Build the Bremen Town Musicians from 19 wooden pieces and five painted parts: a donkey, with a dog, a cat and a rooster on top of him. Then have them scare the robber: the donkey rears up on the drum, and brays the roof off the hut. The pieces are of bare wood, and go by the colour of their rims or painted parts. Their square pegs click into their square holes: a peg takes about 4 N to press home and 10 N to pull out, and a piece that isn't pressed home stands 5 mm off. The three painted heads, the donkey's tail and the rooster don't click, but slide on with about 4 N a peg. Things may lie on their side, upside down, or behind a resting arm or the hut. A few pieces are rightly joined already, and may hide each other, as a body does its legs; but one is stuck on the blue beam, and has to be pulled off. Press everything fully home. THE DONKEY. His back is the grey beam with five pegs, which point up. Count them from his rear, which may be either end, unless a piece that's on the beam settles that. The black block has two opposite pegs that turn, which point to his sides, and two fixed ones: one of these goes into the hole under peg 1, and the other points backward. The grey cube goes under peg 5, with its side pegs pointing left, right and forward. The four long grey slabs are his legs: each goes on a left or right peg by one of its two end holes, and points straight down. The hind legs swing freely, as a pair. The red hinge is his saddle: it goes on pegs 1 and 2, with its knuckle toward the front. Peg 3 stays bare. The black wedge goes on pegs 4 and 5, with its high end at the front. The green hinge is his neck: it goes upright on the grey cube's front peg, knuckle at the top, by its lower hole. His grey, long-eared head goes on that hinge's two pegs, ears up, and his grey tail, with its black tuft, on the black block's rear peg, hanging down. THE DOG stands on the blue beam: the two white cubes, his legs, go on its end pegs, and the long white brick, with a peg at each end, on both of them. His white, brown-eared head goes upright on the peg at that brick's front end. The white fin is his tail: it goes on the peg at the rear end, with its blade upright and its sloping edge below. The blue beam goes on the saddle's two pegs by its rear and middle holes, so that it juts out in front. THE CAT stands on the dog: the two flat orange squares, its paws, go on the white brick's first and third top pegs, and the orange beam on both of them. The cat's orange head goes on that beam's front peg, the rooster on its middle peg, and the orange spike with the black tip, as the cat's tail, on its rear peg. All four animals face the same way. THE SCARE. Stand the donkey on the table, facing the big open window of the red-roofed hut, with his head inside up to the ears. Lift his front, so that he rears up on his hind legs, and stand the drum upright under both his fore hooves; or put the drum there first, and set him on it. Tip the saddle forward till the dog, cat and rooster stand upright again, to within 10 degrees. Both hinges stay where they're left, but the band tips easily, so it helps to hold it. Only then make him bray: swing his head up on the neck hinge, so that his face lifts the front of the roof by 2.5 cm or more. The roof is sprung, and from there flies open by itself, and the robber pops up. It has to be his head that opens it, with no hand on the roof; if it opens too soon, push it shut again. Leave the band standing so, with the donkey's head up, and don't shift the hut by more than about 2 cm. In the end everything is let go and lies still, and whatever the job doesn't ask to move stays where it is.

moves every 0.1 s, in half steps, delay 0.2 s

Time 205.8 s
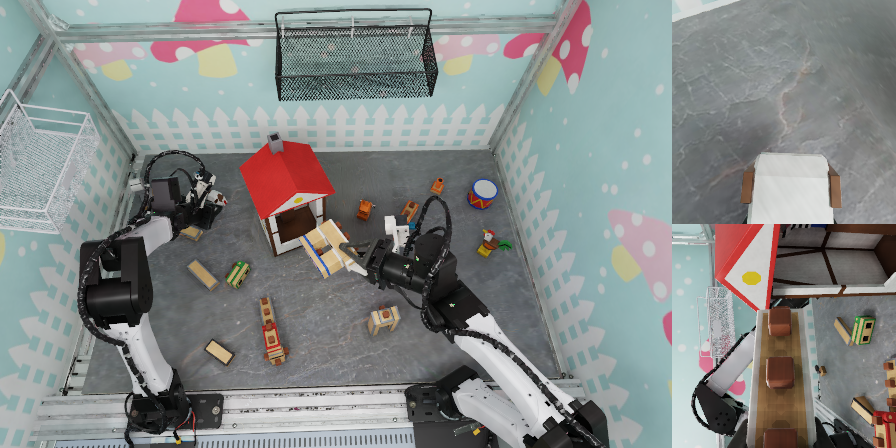C559 R506680345413523545523597495031 L420735406535568564590496456025

R497502485524482477490 L523460423493528496490
R497500485526480477490 L528454420493530494490
R498506481528478475490 L531452417493530492490
R498504483523480478490 L528458426495526493490
R498504481526478477490 L532456421495526493490
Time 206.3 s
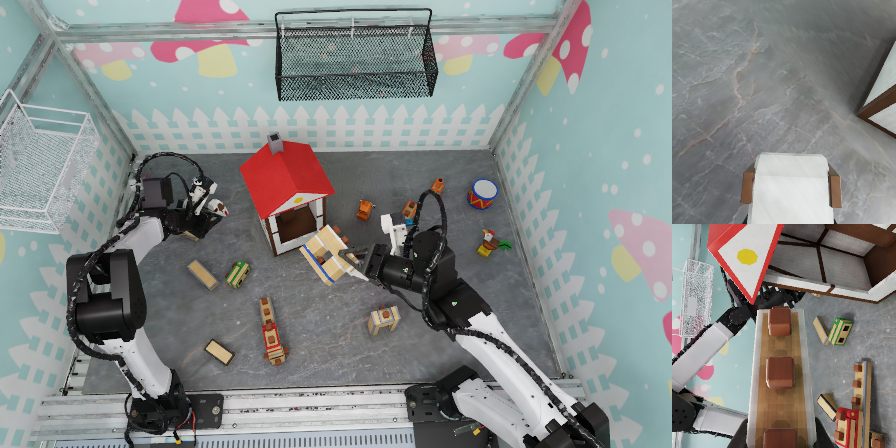C559 R507682342414530541537592511031 L424729394544573553582491444025

R496502479527474477490 L535454414494528490490
R496500483525478481490 L533462423496524491490
R498502481525476481490 L538458420496526489490
R499504477527472479490 L543456415494528489490
R498502481522476482490 L541462425496524489490
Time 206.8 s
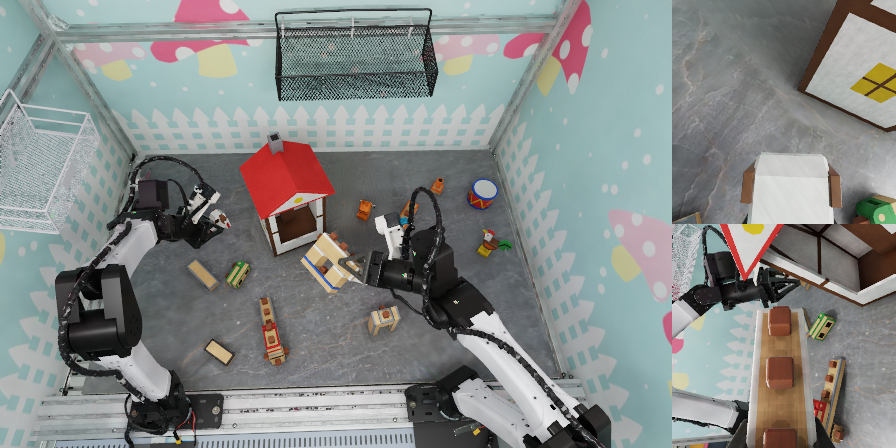C559 R507684340414536536547583530031 L428723382552574542574486434025

R497502477524472483490 L544456420496526489490
R497504477527470481490 L554456413494530489490
R496502479522474484490 L550462423496526489490
R497502477522472484490 L552458419497528487490
R497504475524470483490 L553456415497528487490
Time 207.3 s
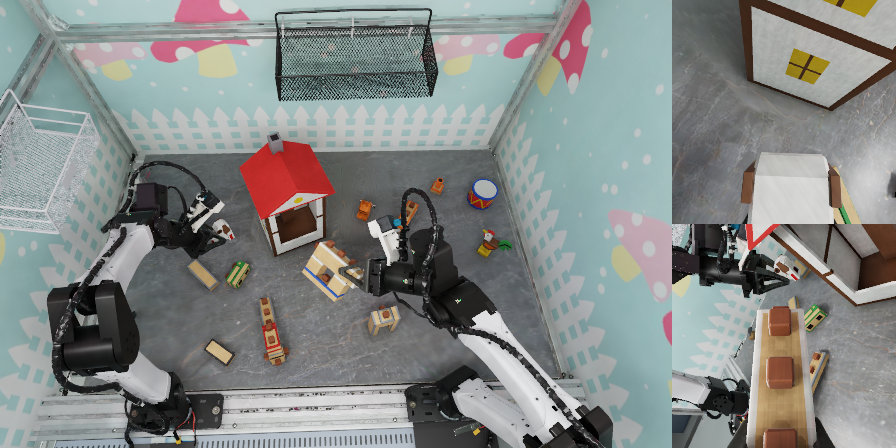C559 R507686337414540531551572548031 L434718371557575533566482427025

R497504477519472486490 L547462424497526487490
R499504475521470486490 L552460419497528487490
R500506471522468484490 L557458416497530487490
R499504475519472488490 L552460423497528487490
R500504473519470488490 L556456420499530485490
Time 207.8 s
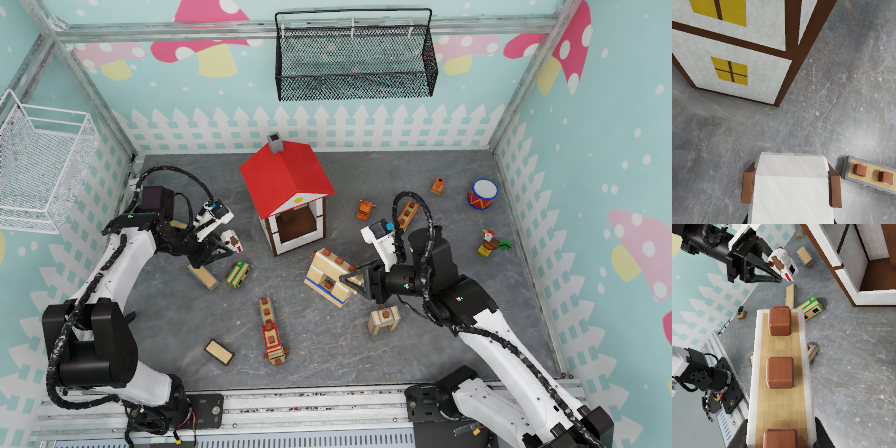C559 R508687334414545525549558565031 L441713361563575523555479419025

R500506471519468488490 L557454418499532485490
R500504473517470489490 L553456426501530486490
R500502471517468489490 L556452424501532486490
R501504469519468490490 L558448423503534484490
R503504470517470489490 L555450428503532484490
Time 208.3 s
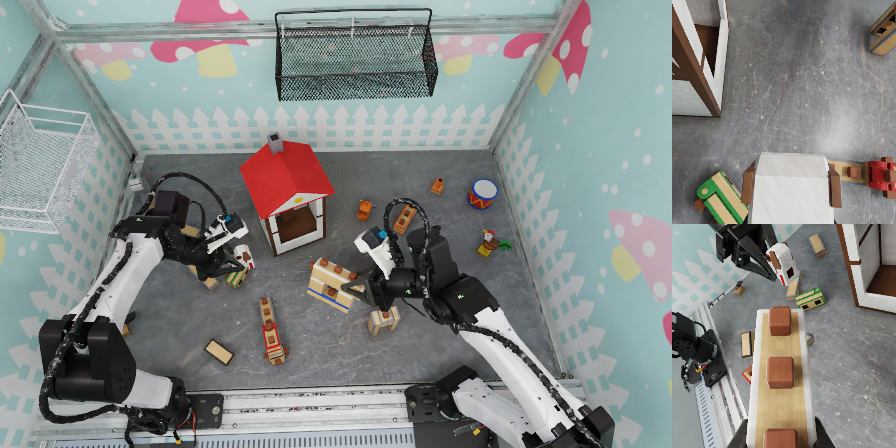C559 R508688330415548519543543579031 L450708349567574510539476411025

R503506468514468491490 L559444427508534483490
R503506466514466491490 L561442427508536483490
R501504467512468492490 L556444430508534483490
R503506466512468492490 L558444431510536484490
R503504466510468494490 L553448434508532483490
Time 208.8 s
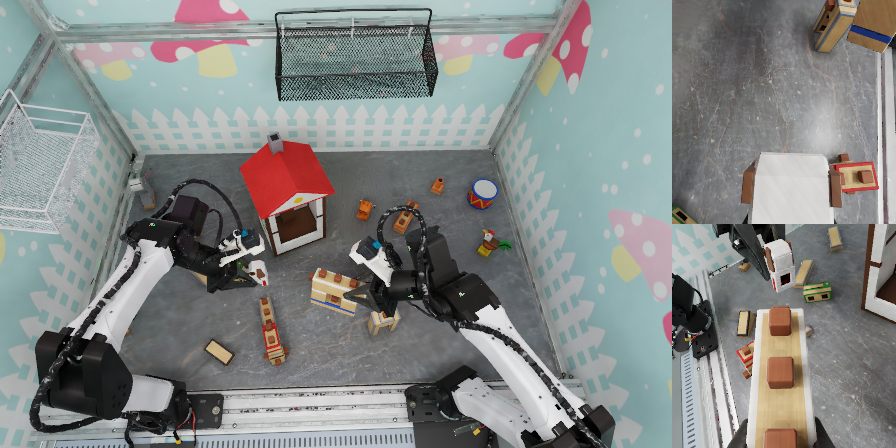C559 R509689327416552513532528591031 L461703338570572496519477405025

R503504468508470493490 L553448436508532483490
R502502472501476496490 L537456451506524483490
R502502474498480498490 L533460460505518485490
R502502474497482497490 L530464466503514484490
R502502474494484499490 L534464468503512484490
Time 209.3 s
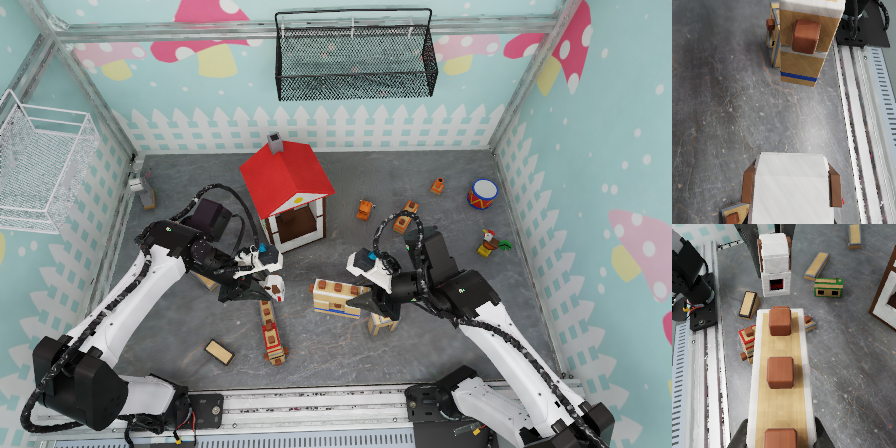C559 R510690324417556507519515597031 L470698329570570486500480402025

R501500476494484499490 L530464474503510484490
R501500476492486500490 L527464479503506484490
R501498478492488500490 L522464482503506484490
R498498479489490502490 L522466484503504486490
R498496481487492501490 L523466487503502486490
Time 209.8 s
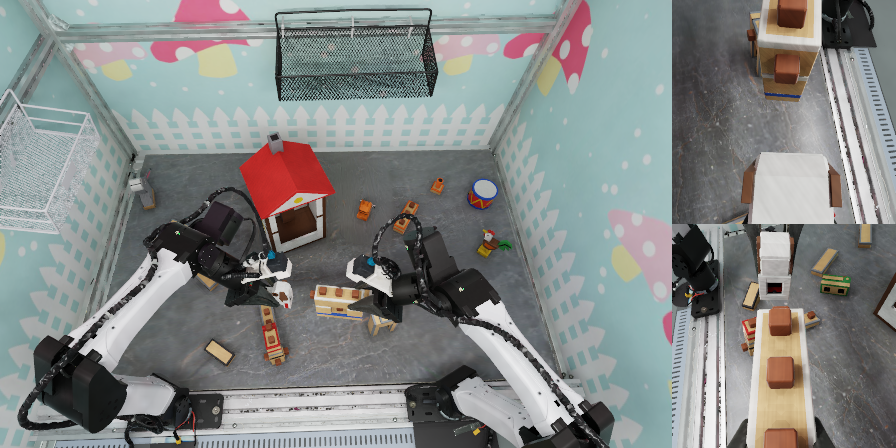C559 R511691323418557505514511598031 L475697325570570482494481402025

R498496483487492501490 L525468487503502486490
R498496483487494501490 L521470490503500488490
R498496483487494503490 L514470493503500488490
R498496483487494503490 L508472493503500488490
R498496483487494503490 L506472493503500488490
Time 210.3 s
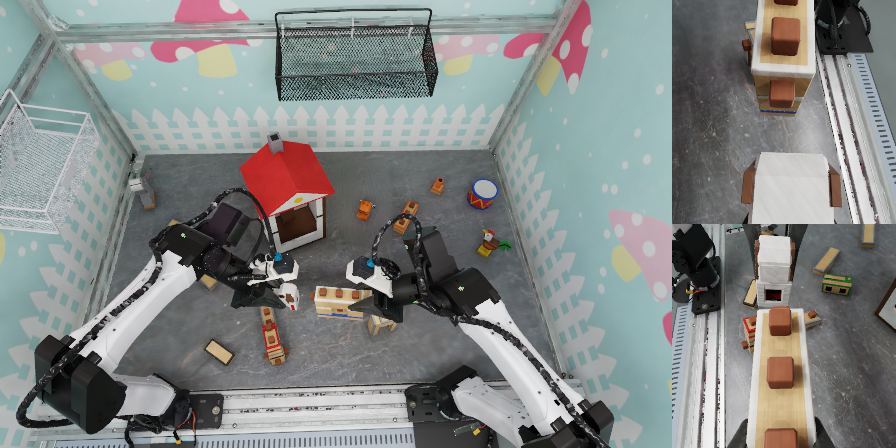C559 R511691323419558504513510599031 L478697324570569481492481402025

R498496483487494503490 L506474491503502488490
R498496483485494503490 L506474491503502488490
R498496483485494503490 L504474491503502488490
R499498485487496501490 L504474491503502488490
R499498485489496502490 L504474491503502488490
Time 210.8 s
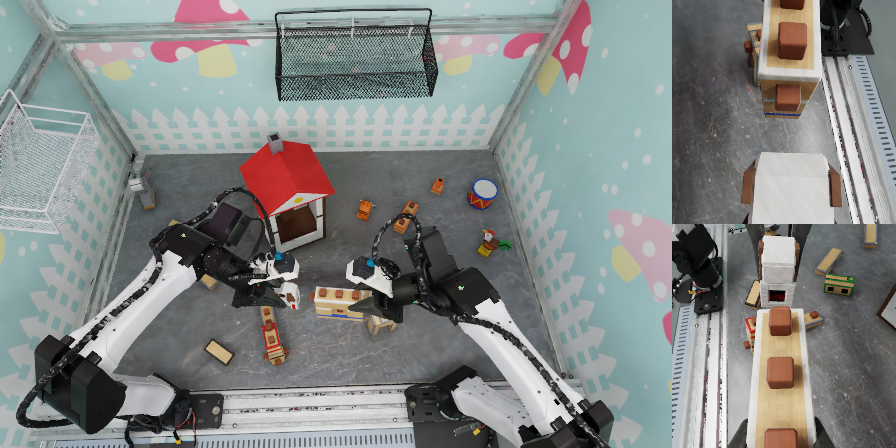C559 R511691322418558503512511599031 L478696325570569482493481402025

R499498487491496502490 L504474491503502488490
R499498487491496502490 L504474491503502488490
R499498487491496502490 L504476491502502490490
R499498487491498502490 L506482493502502492490
R501498488491498502490 L505492497
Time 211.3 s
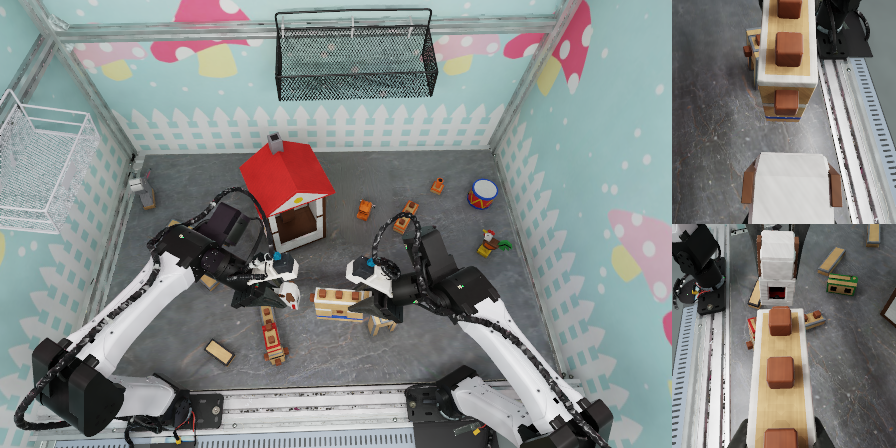C559 R510691322418558502511512599031 L478694324572567482492483402025

R501498488491498502490 L502496500
R499498487491498502490 L502496500
R499498487491498502490
R501498488491498502490
R501498488491498502490
R499498487491498502490
R499498487491498502490
R499498487491498502490
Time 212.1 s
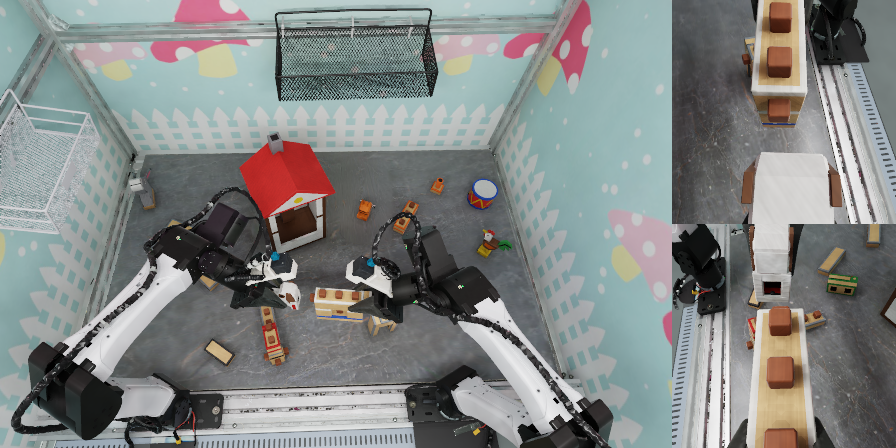C559 R510691322418558502511512599031 L479693324573566482491483402025

R501498488491498502490
R501498488491498502490
R500498490492498500490
R500498490492498500490
R500498490492498500490
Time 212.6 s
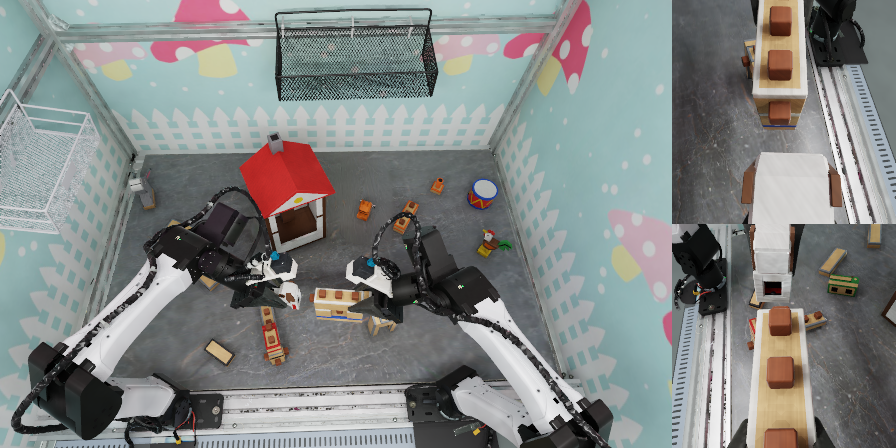C559 R510691322418557502511513599031 L479693324573566482491483402025

R500498492494498501490
R500498492494498501490
R500498492494498501490
R500498492494498501490
R500498492494498501490
R500498492494498501490
R499498494494498501490
R499498496
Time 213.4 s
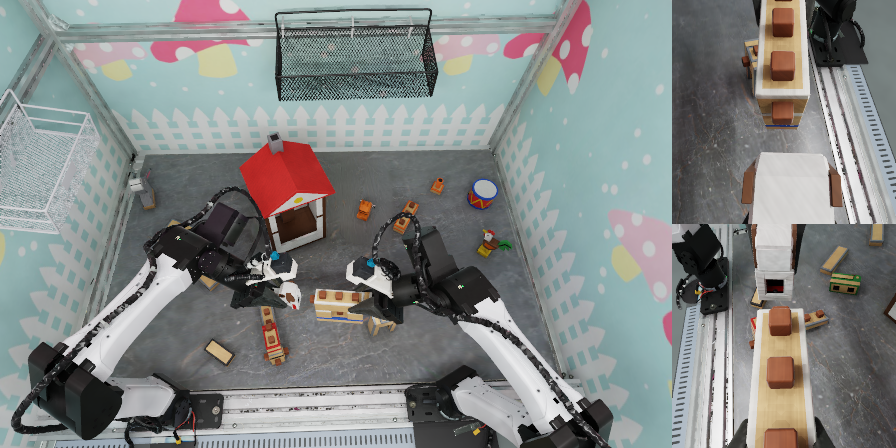C559 R511691321418558501511514598031 L479693324573566482491483402025

hold
hold
hold
hold
hold
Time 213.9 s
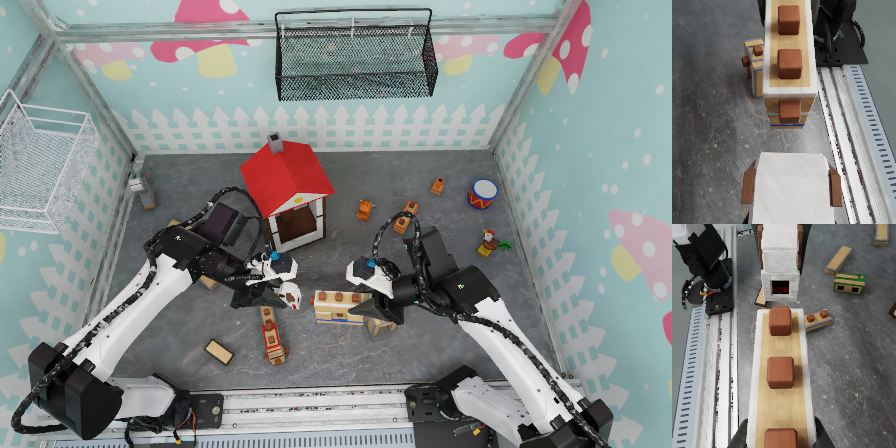C559 R510690321418557499510515598031 L479693324573566482491483402025

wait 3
R502500502502502500490 L503508503501500506490
R501502504504502499490 L507514504502500511490
R501504504 L511516505503500515490
R501502504 L511522505502498517490
R501502504 L510524508502496517490
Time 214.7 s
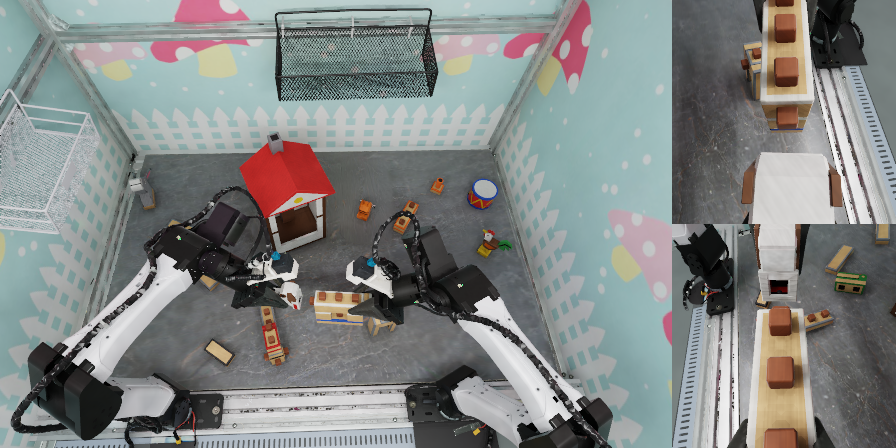C559 R510690321418557499510516598031 L480692323573566482490484402025

R501502504 L508522510501496515490
R501502504 L504514509502496509490
R501502504 L502508509503496505490
R501502504 L499506506503498505490
R501502504 L497508505503498505490
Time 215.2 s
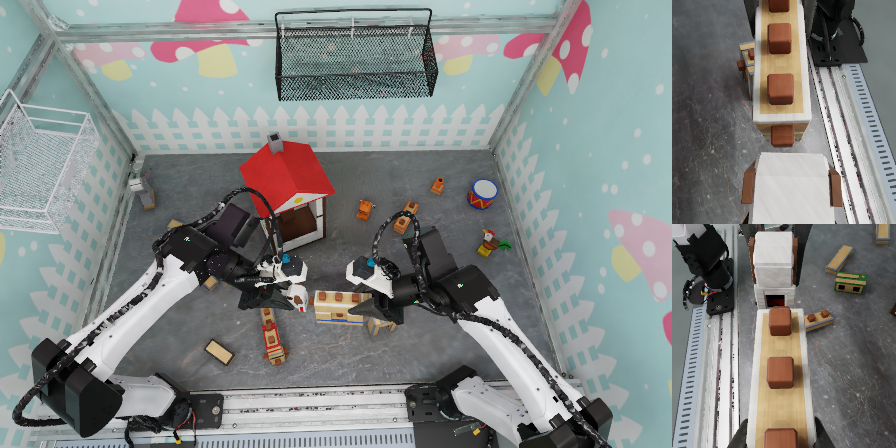C559 R510690321418557499510516598031 L483692322571568481490484402025

R501504504 L497508503503498507490
R502504502 L497508503503498507490
R502506502 L497508503503498507490
R502506500 L497510503503498507490
R502506500 L495510505503498507490
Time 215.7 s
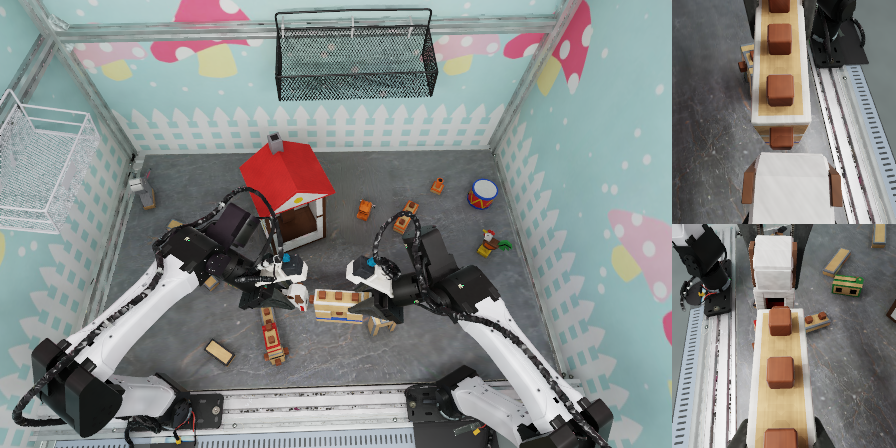C559 R510690321418557500510514598031 L483692323571568482490484402025

R500506500 L495508505503498505490
R500506500 L495508505503498505490
R502506500 L495508505503498505490
R502506500 L495508505503498505490
R502506498 L495508505503498505490
R500506498 L495508505503498505490
R500506498 L497508505
R502508500 L497506503
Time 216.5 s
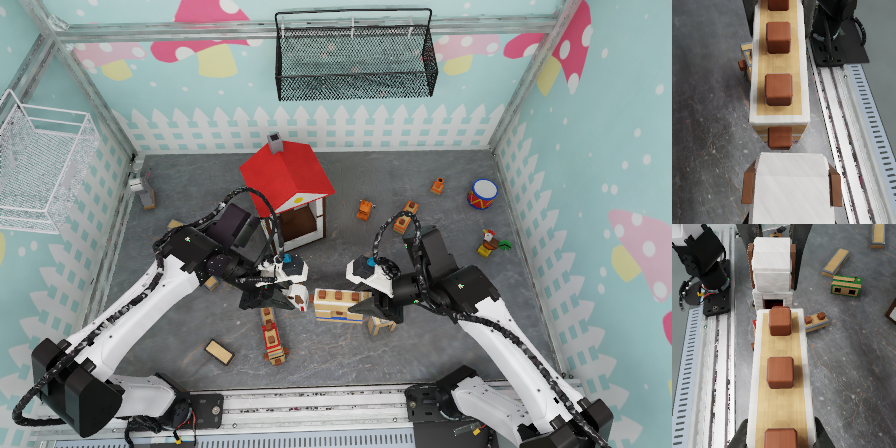C559 R510690321418557501510514599031 L483693323571568482490484402025

R502506500 L498504502
R502506500
R500506498
R500506498
R500508498
R502506500
R502508500
R502508500
R500508498
R500506498
R502508498
R502504500 L498504502499496496490
R500500500500500500490 L497506505496494489490
L500506502498496491490
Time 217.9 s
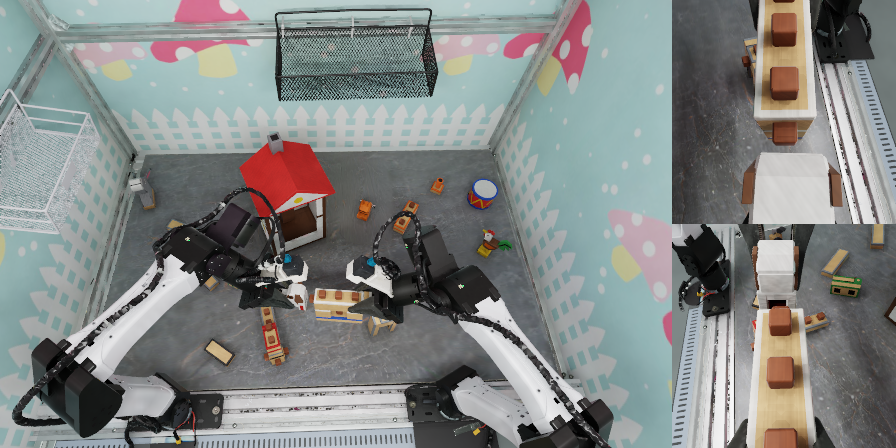C559 R510690321418557501510514599031 L482693323570569484491486401025

L504502501499498494490
L514494501499500494490
L518492502499502494490
L516492503
L514494501
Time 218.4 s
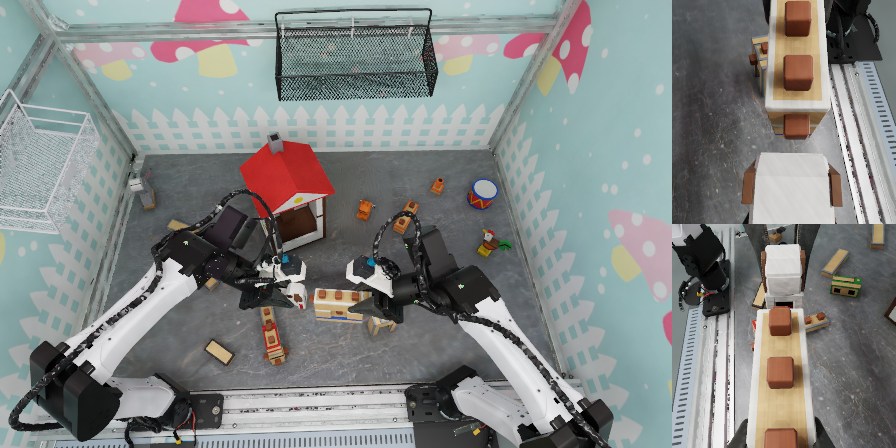C559 R510690321418557501510514599031 L482695325571569486494487401025

L514494501
L515494499
L516494500
L515490497497502493490
L513484497498502491490
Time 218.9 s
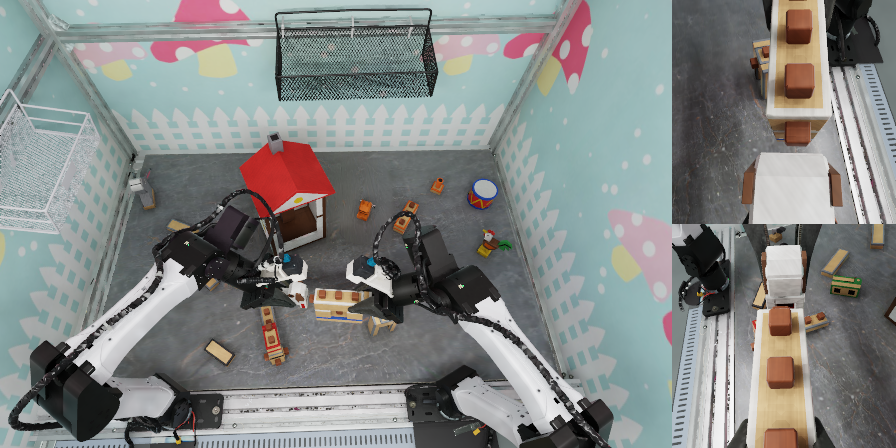C559 R510690321418557501510514599031 L483694325572568486494487401025

L511484496498502491490
L511484494497502493490
L510484494497504493490
L510484494499504494490
L509484496499504494490
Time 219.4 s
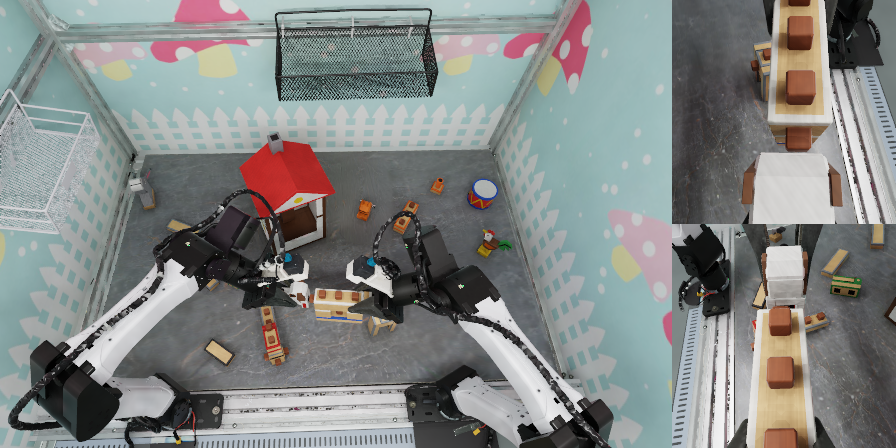C559 R510690321418557501510514599031 L483694325572568487494487401025

L509484496499504494490
L509484496499504494490
L509486496499504494490
L509484496499504494490
L509486496497504493490
L509486496497504493490
L508488493497504493490
L508490493497504493490
L507490495497502493490
L507490495497502493490
L507490495497504493490
L507490495499504494490
L508490493499504496490
L507490495497502495490
L507490495497502495490
L507490495499502496490
L507490495499502496490
L507490495499502494490
L505490497499502494490
L505490497499502494490
L505490497499502496490
L495500493497502497490
L486508489494502499490
L485508486492502498490
L487508485492502498490
L493506486494504499490
L498504489
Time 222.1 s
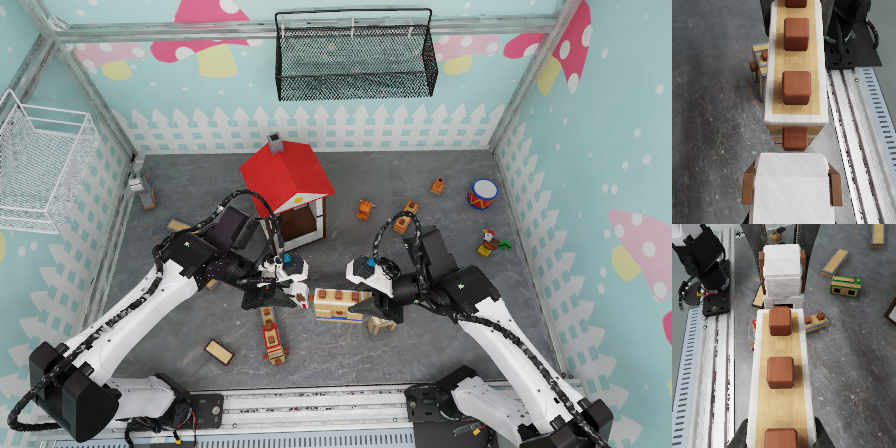C559 R510690321418557501510514599031 L483694324572568487494487401025

L504504493498502500490
L505508495
L507512497494502501490
L508506500496502499490
L512498503498502498490
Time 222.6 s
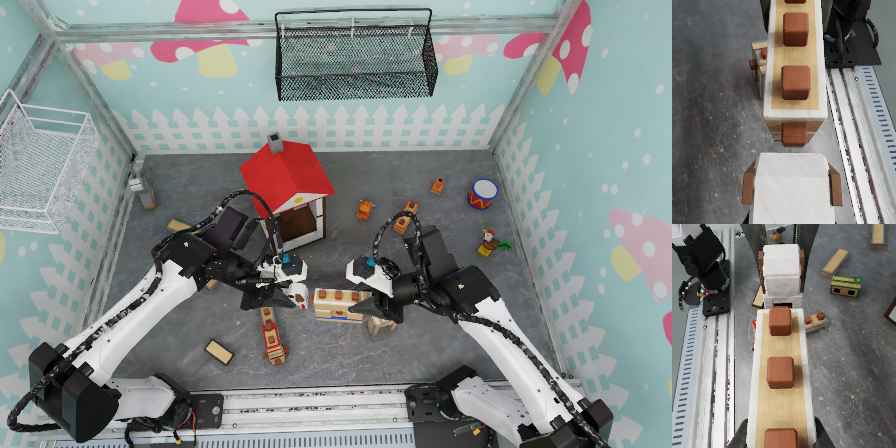C559 R510690321418557501510514599031 L483694324572568487494487401025

L513492499499502496490
L511486496499502494490
L509486498499502494490
L509486498499502494490
L509488498499502494490
L508488500499502494490
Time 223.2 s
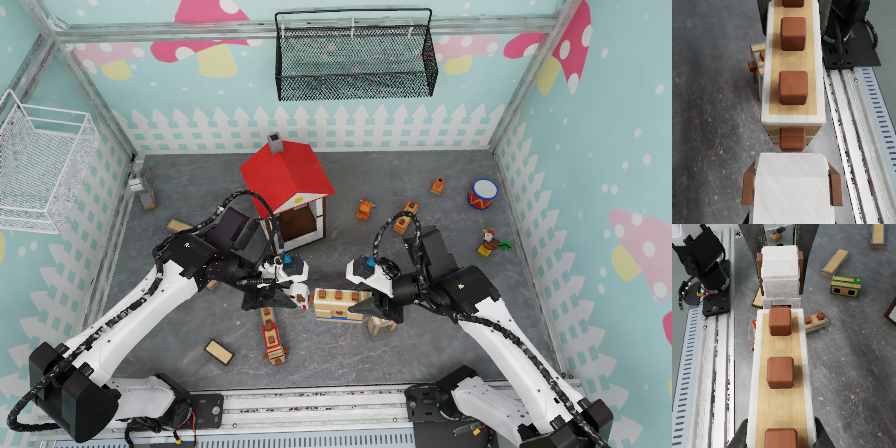C559 R510690321418557501510514599031 L483694324573567486494487401025

L509486498499502494490
L509488498499502494490
L509488498499502494490
L507488497499502494490
L507488497499502494490
L507488497499502494490
L507488497499502494490
L507488497499502494490
L507488497
L507488497
L505490497
L504492499
L502494498
L502494498
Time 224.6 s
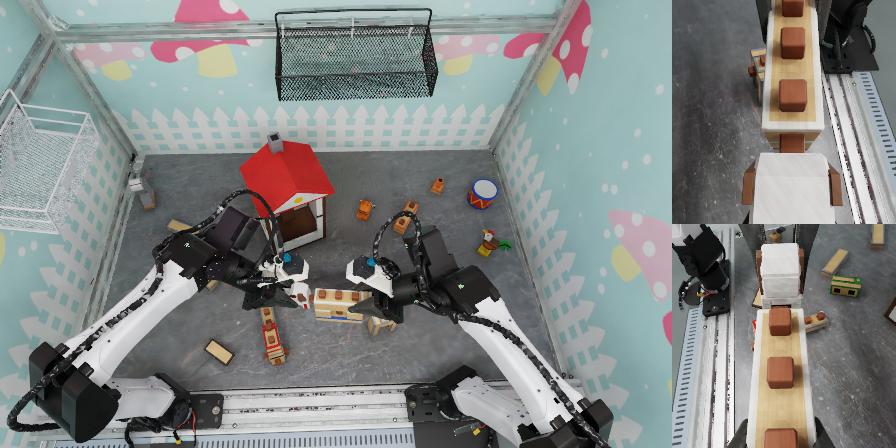C559 R510690321418557501510514599031 L484693324574566486493486401025

L502494498
L502494498
L502494498
L502494498
L502494498
L502496498
L500496500
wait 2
L492500498
L484502499500502502490
L484502499
L489502495
L494504499502500502490
